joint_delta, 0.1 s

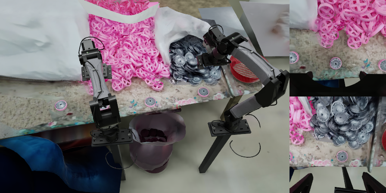R joints 30 72 80 -76 10 21, 242 -198 235, 41 4 -91, 13 -99 1, 92. L joints 12 64 70 -73 4 10, 233 352 210, 39 2 -92, 3 -100 -1, 92. Camera -520 193 1064, 58 -6 -81, -9 -100 0

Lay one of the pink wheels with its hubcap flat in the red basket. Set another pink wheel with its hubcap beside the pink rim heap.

R569522484526547591500 L500466446537493483500
